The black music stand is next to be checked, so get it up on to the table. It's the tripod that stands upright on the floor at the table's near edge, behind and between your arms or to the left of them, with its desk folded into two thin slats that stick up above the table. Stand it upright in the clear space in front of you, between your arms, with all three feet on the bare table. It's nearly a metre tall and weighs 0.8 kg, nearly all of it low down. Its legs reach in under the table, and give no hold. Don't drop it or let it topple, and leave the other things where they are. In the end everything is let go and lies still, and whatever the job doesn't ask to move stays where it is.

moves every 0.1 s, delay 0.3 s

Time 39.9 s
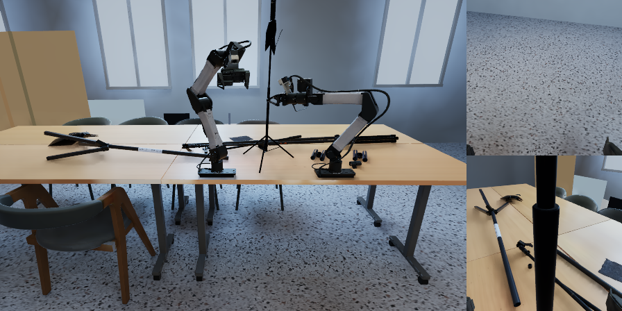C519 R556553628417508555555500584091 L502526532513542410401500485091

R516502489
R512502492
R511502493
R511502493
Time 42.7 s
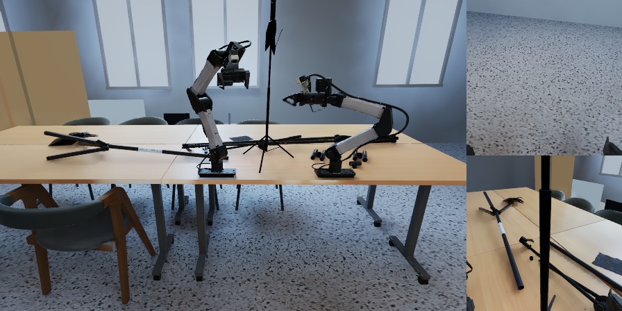C519 R573551617416505555555500584091 L502526532513542410401500485091

done
